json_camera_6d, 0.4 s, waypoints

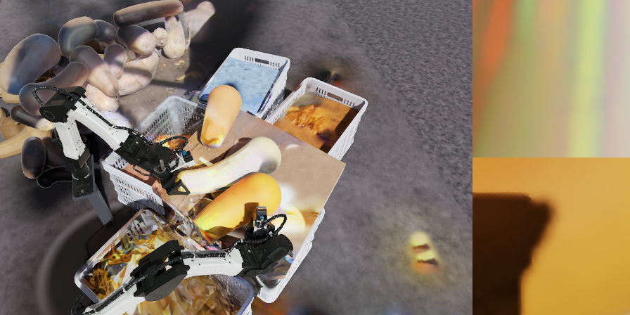R 76 211 1157, 0 -53 85, 100 -1 -1, 42. L -189 96 1282, 65 48 59, 29 57 -77, 91. Camera 1098, 0 -64 -77
{"right": {"position": [0.076, 0.211, 1.157], "rotation": [-0.016, -0.846, -0.533, 1.000, -0.012, -0.012], "gripper": 0.042}, "left": {"position": [-0.189, 0.096, 1.282], "rotation": [0.708, -0.667, -0.232, 0.286, 0.570, -0.770], "gripper": 0.091}}

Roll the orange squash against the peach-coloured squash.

{"right": {"position": [0.076, 0.211, 1.157], "rotation": [-0.016, -0.846, -0.533, 1.000, -0.012, -0.012], "gripper": 0.042}, "left": {"position": [-0.227, 0.102, 1.244], "rotation": [0.681, -0.701, -0.210, 0.349, 0.564, -0.748], "gripper": 0.050}}
